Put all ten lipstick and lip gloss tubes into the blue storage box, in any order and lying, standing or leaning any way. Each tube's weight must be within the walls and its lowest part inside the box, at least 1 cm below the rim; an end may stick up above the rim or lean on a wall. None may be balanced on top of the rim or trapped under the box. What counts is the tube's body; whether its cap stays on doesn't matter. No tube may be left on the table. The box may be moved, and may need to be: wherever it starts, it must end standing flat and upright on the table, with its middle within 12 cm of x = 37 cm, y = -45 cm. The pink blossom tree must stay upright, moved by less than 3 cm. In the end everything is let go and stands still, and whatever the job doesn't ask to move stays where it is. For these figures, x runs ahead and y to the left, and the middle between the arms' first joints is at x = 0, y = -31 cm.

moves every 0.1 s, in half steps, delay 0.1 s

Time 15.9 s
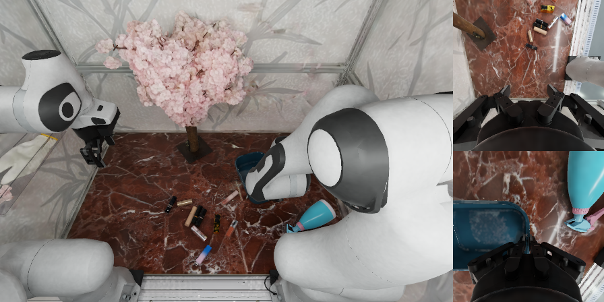C550 R544704357500600501536501407007e553549292 L403639360498600500503500400085e405556241

R511502488499484498494
R514502488499484498494
R517500489499484498494
R511500488498490501526
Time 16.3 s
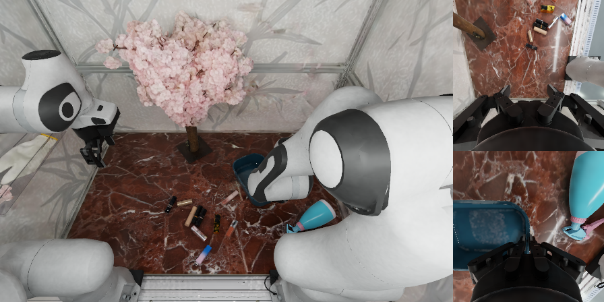C550 R546704356500600501546501411007e553549291 L403639360498600500503500400085e405556241

R503498492498498501526
R499498496500500500524
R500496500500500500515
R502498499500500500506
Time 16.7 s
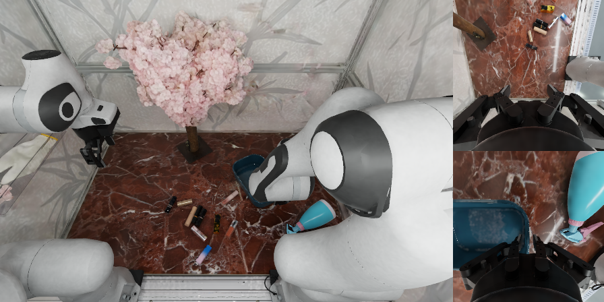C550 R547704355500600500548500412029e553549290 L403639360498600500503500400085e405556241

hold
hold
hold
R492472497500490500500
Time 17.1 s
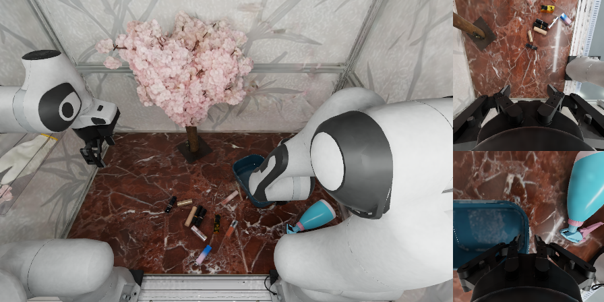C550 R547704355500600500548500412032e553549287 L403639360498600500503500400085e405556241

R482444494500480500500
R463446487500470500500
R451474479499464498500
R445504476500464500500
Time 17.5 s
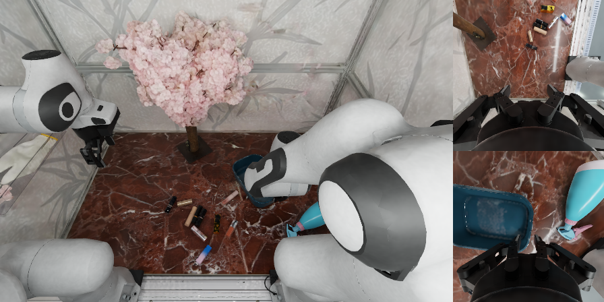C550 R542695353500600500563500422032e551548276 L403639360498600500503500400085e405556241

R446502480500464500500
R445500481500462500500
R445500479500462500500
R446502480500462500500
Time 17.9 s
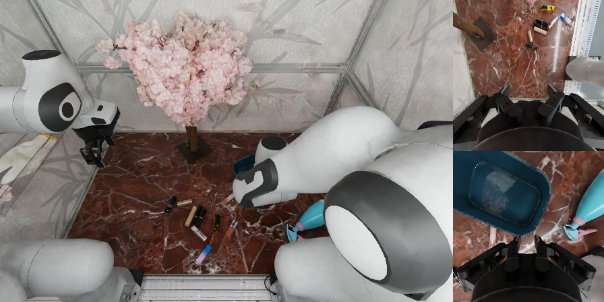C550 R531695349500600500582500443032e551548274 L403639360498600500503500400085e405556241

R446504480500462500500
R445506481500464500500
R442510481498464501500
R443510480498462501500
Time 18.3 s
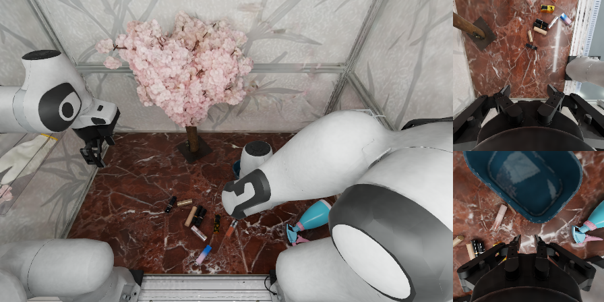C550 R518696343500600500596500471032e550548274 L403639360498600500503500400085e405556241

R446510480501462502500
R446510480501462502500
R446512480500462500500
R445512481500462500500
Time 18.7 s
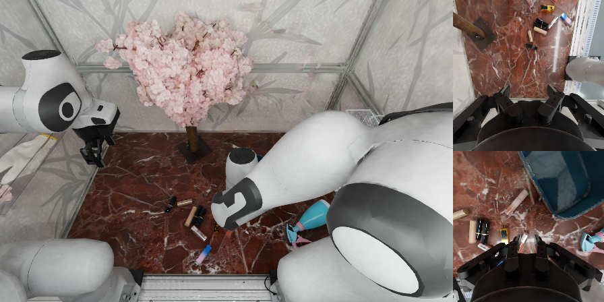C550 R508698339500600500600500496032e549548277 L403639360498600500503500400085e405556241

R443510483500462500500
R445512479500462500500
R445512479500464500500
R445512481500464500500
